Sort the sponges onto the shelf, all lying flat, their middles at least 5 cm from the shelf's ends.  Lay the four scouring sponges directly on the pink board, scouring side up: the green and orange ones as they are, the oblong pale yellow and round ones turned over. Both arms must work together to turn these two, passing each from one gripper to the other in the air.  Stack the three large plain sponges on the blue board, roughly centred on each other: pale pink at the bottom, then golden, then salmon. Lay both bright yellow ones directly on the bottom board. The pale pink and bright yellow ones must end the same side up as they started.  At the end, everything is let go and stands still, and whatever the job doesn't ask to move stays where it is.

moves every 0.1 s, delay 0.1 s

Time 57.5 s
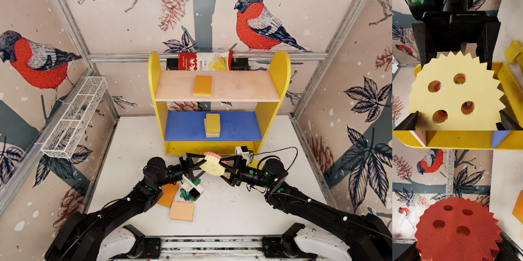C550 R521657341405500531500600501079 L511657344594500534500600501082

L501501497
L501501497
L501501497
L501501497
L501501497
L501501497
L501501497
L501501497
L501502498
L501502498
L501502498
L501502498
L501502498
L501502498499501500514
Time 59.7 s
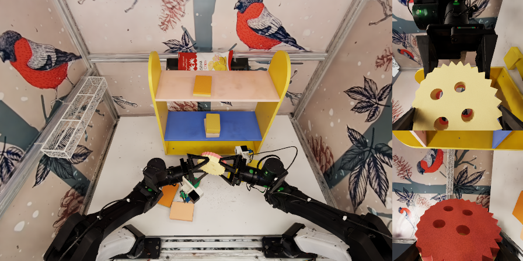C550 R521656342405500531500600501079 L511657341595500530500600500093

R513528498493502490500 L436511501476485495500
R528512508503511485500 L438511511466477489500
R541492519515519482500 L449513517457474483500
R537464530526525476500 L458518523451473478500
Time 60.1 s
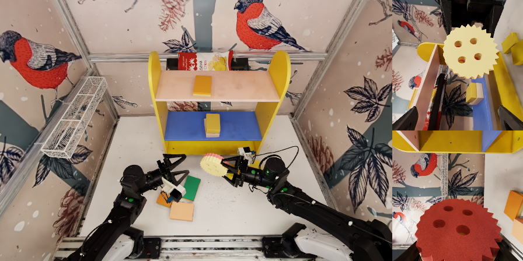C550 R527658343408508538510600501078 L489654343586497550513597482093

R527446538533527471500 L456521528449469475500
R520443542533529464500 L453523532450466473500
R521449542531531460500 L452520531452464472500
R522456543527533456500 L451515529456463470500
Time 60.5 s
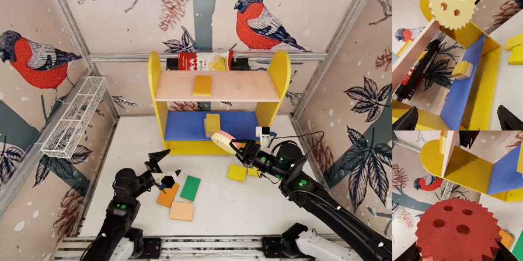C550 R532634353421507561531591529078 L479658348571505570541578453093

R523456543526534454500 L450508527459462469500
R525456544523535453500 L449506524463461468500
R527457546521536453500 L449505521465460468500
R526467553516536453500 L452503520469462470500
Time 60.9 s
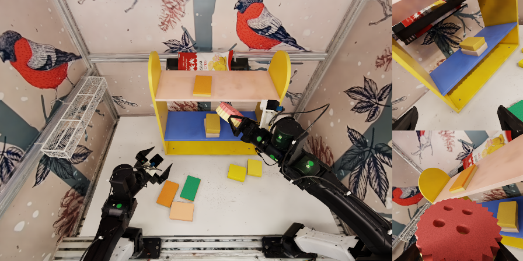C550 R535613366447510584570562536078 L466660355547519586576540449093

R523476557512537454500 L455499519473464472500
R509494565507532458500 L464497515481472479500
R496507568504528462500 L472495511487478484500
R494522566500520470500 L482497506493486491500
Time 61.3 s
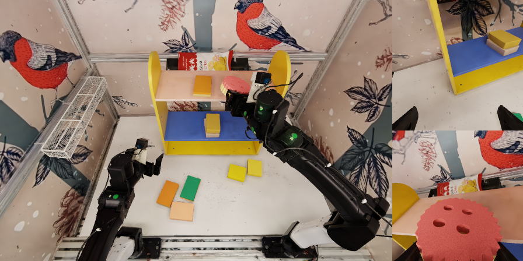C550 R536603388485511598597520513078 L455661362524535590596504473093

R498530561499514478500 L488495504497491496500
R506526544499509487500 L492492503500495499500
R511515533501507494500 L493491503501497501500
R509502517503504498500 L494490503502497501500
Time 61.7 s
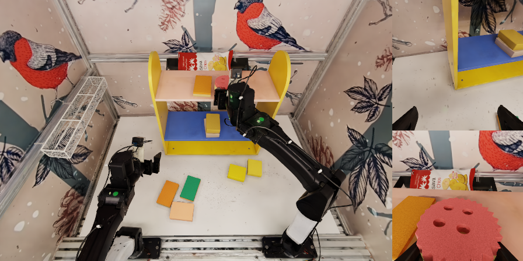C550 R534616405498519598600500502078 L453663362521538590597498478093

R504497508504502500500 L495490503502498501500
R503497504503502500500 L496491503
R502499503 L497494502
R502501503 L498498501
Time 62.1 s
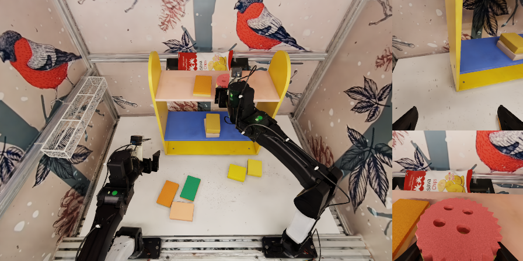C550 R535615406498517599600500502078 L452660362520537591598499479093

R502501503
R502501503
R501502503
R501504503
